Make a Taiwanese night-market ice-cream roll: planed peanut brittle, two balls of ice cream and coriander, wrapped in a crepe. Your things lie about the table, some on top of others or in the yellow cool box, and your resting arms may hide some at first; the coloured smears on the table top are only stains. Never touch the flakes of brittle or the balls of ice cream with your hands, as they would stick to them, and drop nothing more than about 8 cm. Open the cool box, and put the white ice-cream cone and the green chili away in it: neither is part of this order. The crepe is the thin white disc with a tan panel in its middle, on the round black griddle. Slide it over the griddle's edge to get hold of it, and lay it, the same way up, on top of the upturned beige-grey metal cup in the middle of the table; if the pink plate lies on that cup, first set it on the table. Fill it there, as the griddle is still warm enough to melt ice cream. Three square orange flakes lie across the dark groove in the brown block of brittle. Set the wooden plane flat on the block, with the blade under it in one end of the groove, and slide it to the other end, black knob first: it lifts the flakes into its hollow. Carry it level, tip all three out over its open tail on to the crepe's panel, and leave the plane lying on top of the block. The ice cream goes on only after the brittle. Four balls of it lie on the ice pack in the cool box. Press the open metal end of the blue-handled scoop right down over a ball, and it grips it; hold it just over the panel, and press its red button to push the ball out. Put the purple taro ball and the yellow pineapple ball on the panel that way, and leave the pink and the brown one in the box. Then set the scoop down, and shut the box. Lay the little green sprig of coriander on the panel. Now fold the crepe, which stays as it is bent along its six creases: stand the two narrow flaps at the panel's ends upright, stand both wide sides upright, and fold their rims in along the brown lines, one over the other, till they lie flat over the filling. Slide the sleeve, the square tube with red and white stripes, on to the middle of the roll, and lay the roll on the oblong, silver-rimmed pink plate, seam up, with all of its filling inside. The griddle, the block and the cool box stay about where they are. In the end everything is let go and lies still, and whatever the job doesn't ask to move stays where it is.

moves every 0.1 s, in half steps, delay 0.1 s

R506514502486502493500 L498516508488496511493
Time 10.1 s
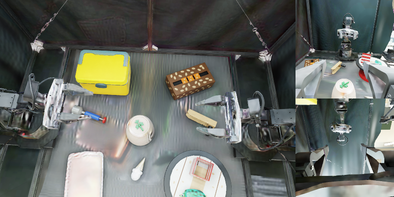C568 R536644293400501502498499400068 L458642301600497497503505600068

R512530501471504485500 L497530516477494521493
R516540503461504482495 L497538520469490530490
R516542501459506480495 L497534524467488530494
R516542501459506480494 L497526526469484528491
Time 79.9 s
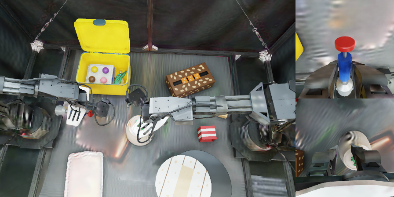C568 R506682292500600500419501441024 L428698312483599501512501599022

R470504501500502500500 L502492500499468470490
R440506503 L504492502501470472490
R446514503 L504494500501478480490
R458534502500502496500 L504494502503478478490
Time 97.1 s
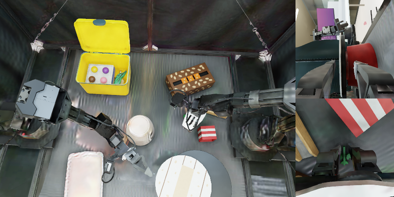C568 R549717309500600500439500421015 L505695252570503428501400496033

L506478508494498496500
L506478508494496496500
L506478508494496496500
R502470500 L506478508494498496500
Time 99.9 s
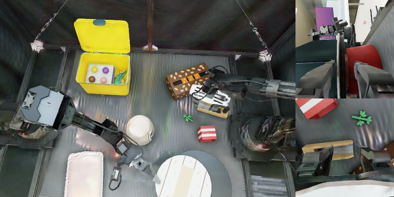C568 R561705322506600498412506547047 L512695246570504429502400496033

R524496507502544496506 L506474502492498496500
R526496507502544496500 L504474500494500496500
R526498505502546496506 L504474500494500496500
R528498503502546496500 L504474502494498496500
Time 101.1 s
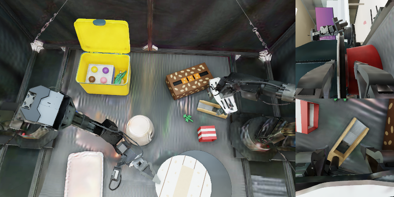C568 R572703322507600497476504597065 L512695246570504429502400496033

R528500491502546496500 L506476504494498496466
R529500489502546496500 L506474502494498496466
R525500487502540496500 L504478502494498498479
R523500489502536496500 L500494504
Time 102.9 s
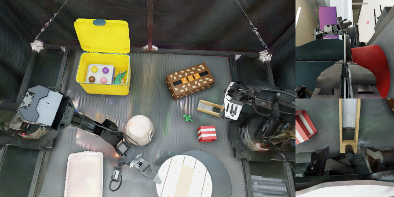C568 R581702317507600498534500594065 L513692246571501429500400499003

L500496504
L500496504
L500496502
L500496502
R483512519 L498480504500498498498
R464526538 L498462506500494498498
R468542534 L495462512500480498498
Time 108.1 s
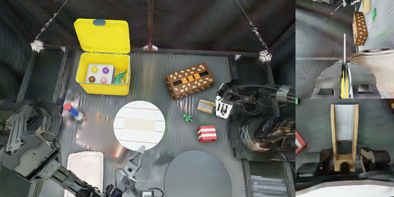C568 R578715322509600497534500594045 L496686278551503586502400502003

hold
R496470502502496504490 L498506500
R492440506504494506490 L496512502
R492434506506494508490 L494514502
R483434513511486514490 L496516502
R473432519515478519490 L496518502
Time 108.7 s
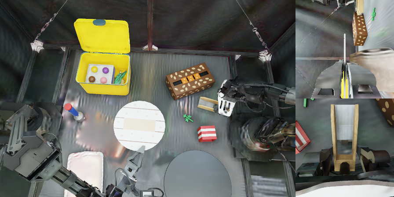C568 R577706323505600500531498595045 L496687278551503586501400502003

R459432530515472517490 L496520502
R452438536513470513490 L496518502
R454448534510474510490 L496518502
R450456536506474506490 L496514500
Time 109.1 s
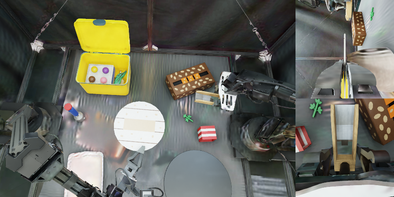C568 R570695328495600508516493598045 L496689278551502586501400502003

R442460541504472504490 L496510500
R440464543504472502490 L498506500
R436472547504472502490 L498506500
R432478549502470500490 L496506500
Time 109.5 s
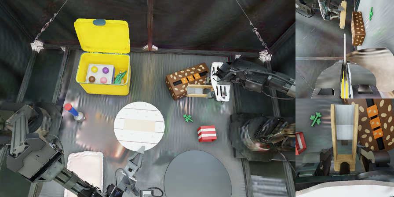C568 R560689334492599509500491600045 L496690278551502586502400502003

R434484549500472498490 L496506500
R434494549500472496490 L498506500
R436502547500472496490 L498506500
R442506543498474496490 L496506500
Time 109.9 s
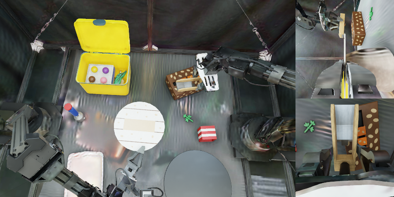C568 R549688343493600507483492598045 L496690278551502586502400502003

R459500532500482498490 L496504500
R469506526500486498490 L498504500
R473510521500488500490 L498506500
R477512519500490500490 L498504500
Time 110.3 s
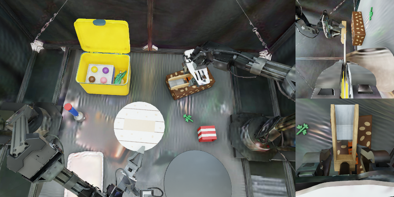C568 R542691348495600504472495596045 L496690278551502586502400502003

R479508517500492500490 L496504500
R481504515502494500490 L496504500
R483502513502494502490 L498506500
R487500513502494502490 L498506500
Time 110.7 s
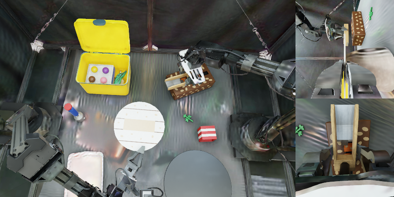C568 R540694350497600502469497595045 L496690278551502586502400502003

R487498513502492502490 L498504500
R487498513502494502490 L498504500
R488496511 L498504500
R492494508 L498504500
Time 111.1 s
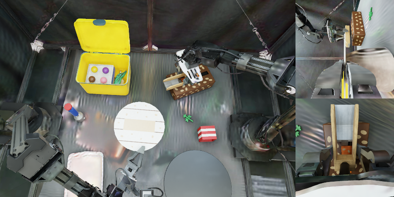C568 R538697351498600502465498594045 L496690278551502586501400502003

R494490506
R494488506
R494488506
R496486506
R496486506
R496486506
R496488504
R496488504
R496488504
R496488504
R496488504
R498488504
R498490502
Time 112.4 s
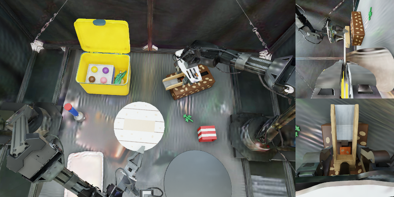C568 R537697351498600502465498594045 L496691279551503586502400502003

R498490502
R498490502
R498490502
R498490502
R498490502
R500494502
R500496502
hold
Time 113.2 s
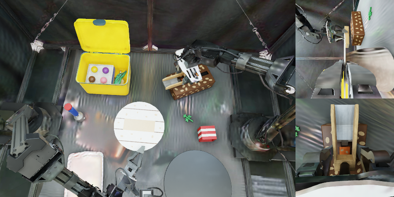C568 R537696352497600503465496593045 L496691279551503586502400502003

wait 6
R500506500498498498490 L500500500502500500516
R498512500 L500500500502500500516
R500518500496498496490 L500498500500500500512
R500524498494500494490
R500522498496500494490 L483498479
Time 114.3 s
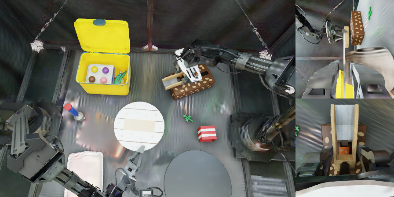C568 R536696352497600502463497593045 L495691279551503586502400502017

R502516498 L468496459
R502512498 L457492440
R502510498 L455488430
R502510498 L444476453492500492500
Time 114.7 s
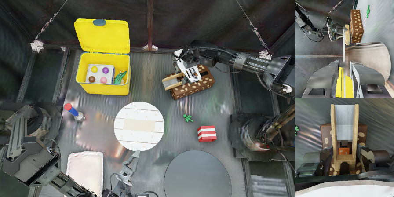C568 R536697352498600502463498593045 L490691273551503586503400501017

R500508498 L435464475485500487500
L430462503475496477508
L429464519466494470508
L429476527464492470510
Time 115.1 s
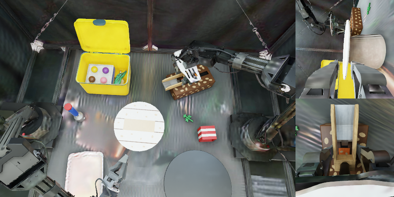C568 R536698352499600501463499593045 L479688270550506586493401511022

L429482531464490470506
L431488531466490470508
L432492533466488470505
L431494531466488470508
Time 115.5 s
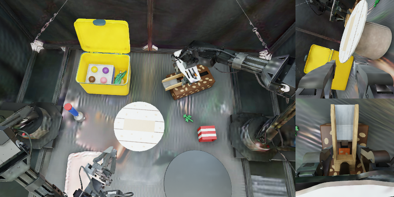C568 R536699352499600501463499593045 L467687276546514588473408529032

L434496533466486470506
L435498531468486469508
L436498533470484469505
L437498531471484471507
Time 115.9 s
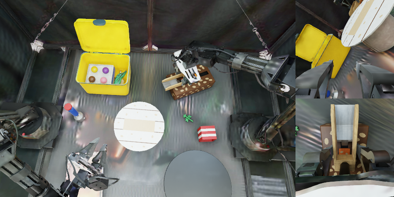C568 R536699352499600501463499593045 L456687283541523588452423542042

L437500531471482471505
L437500531473482471507
L437500531473482471505
R500502500 L439502529473482471507
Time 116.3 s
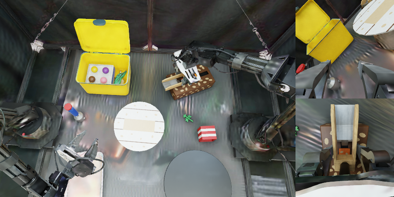C568 R536699352499600501463499593045 L445687289536531588434442547050

R502506500498500500490 L441504529473480471505
R502510500 L443504531475478473500
R504514500498500498490 L443504531475478473500
R502514500 L445506531477478473500
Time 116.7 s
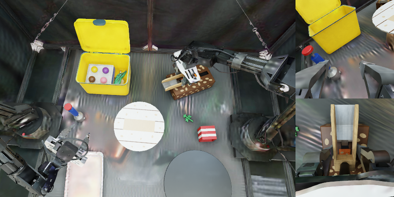C568 R536699352499600500463499593045 L435688294531539587418465545055

R504516502 L447506529477480475500
R504512502 L465506518485488485500
R504508502 L471504517487488487500
R504508500 L471506517487484487500
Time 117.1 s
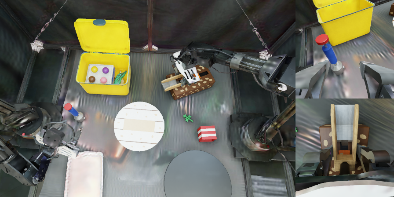C568 R536701352499600500463500593045 L428689298527546585409484537055

R504506500 L471506519487484487500
R504504500 L477506519490486490500
R506504502 L483506519494490494500
R506504502 L487506519496490496500
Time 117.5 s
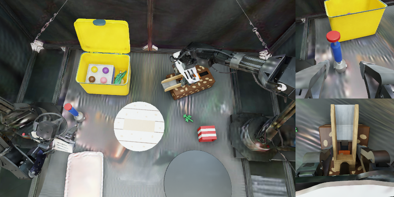C568 R536701352499600500463500593045 L424689301524550583405495530055

R504504500 L489506519496490498500
R504504500 L489506517496490498500
R504504500 L489506519498492498500
R504504500 L491506514498494500500
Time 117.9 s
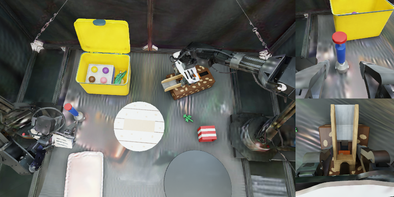C568 R536701352499600500463500593045 L422690304521553582403500525055

R504504500 L494504508
R504504500 L496502504
R504504500 L496502502
R504504500 L496502502
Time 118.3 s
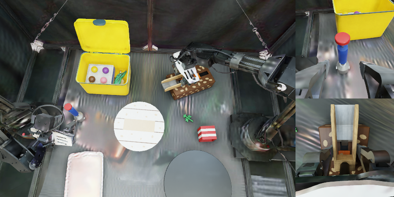C568 R536701352499600500463500593045 L422690305520554582403501523055

R506502500 L496502502
R504502500 L496502502
L498502502
L498502502
L498502502
L498502502
L498502502
L498502502
L498502502
hold
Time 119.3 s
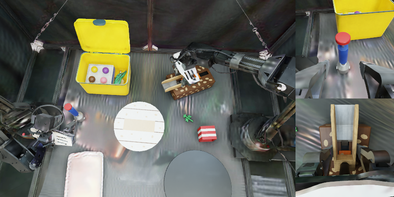C568 R536701352500600500463500593045 L422690305519554582403501522055

hold
hold
hold
R510502504 L503506520
R520506507 L506512538
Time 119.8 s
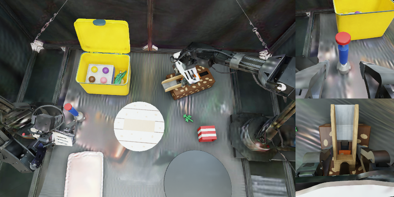C568 R536701352500600500463500593045 L421691305519553582403500523055

R533506514 L510514546
R543506518 L510514546
R549504520 L512516543
R551504520 L514516543
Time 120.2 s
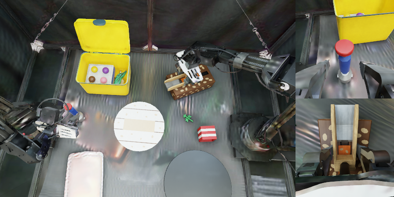C568 R540702353498600500462499593046 L422693313518553583402499522055

R551504520 L511510527
R549504520 L507502512
R549504520 L504498502
R549506518
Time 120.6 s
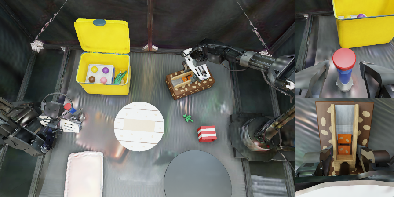C568 R548702356499600500463500593046 L424695318518553583402499521055

R549506520 L504498498
R549506518
R551504518
R551504518
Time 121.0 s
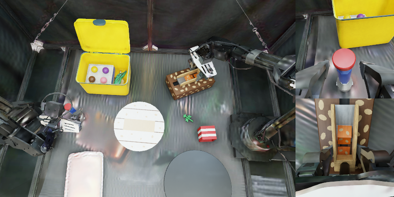C568 R554702359499600500462500593046 L424695318518553583402499522055

R551504518 L500500498500502498460
R549504518 L500500498500500498460
R549504518 L500500498500500498466
R547504518 L500500498500500498485
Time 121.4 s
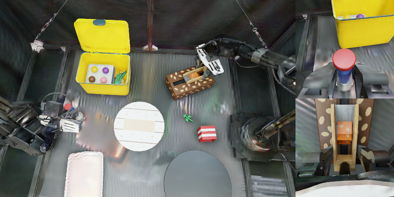C568 R562702362499600500462500593046 L424695318519553583403499522023

R533504510 L502500498500500498487
R520504507 L502500498500500498487
R510490504502502494490 L502500498500500498487
R506478502504500490490
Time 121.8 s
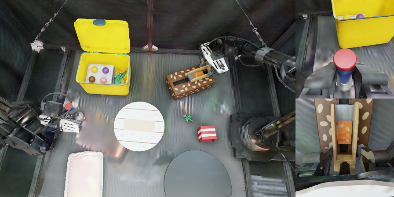C568 R566702364499600500463500593046 L424695318519553583403500522022

R504472502505500488490
R496476502506498492490
R490476502506498496490
R490474502506498496490
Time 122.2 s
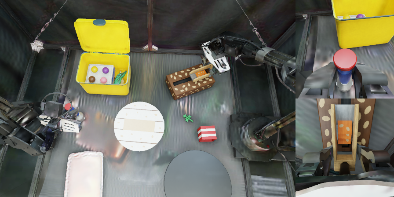C568 R568699364506600501464501593046 L424695318519553583402500522022

R490472504506500496490
R488472503506500496490
R488474503506498494490
R488476503506498496490
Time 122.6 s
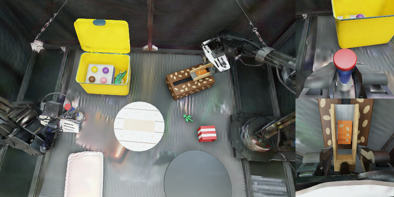C568 R568697364509600502464501593046 L424695318519553583402500522022

R488480503
R490486504
R490488504
R490490502
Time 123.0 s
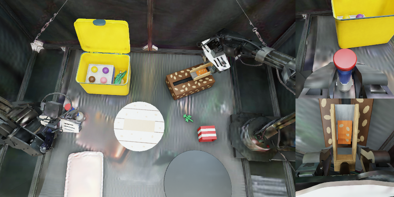C568 R568695363511599503464501593046 L424695318519553583403500522022

R490490502
R490490502
R490490502
R490490502
R492492502
R494496502
hold
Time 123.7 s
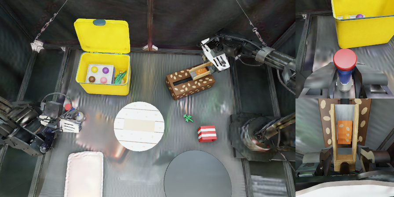C568 R567694364511599504463500593046 L424695318519553583403500522022

hold
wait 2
R492472494500494500490 L500464502
R483444487500486500490 L500428502
R471440479500474500490 L504410506
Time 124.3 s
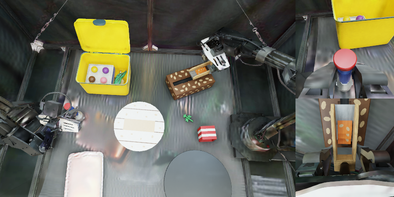C568 R566691363511599505462500593046 L424692318519552583403499523022

R463454474500466500490 L509410512
R469474477500470500490 L511430512
R467482476500470500490 L513430519
R465484476500468500490 L517426523
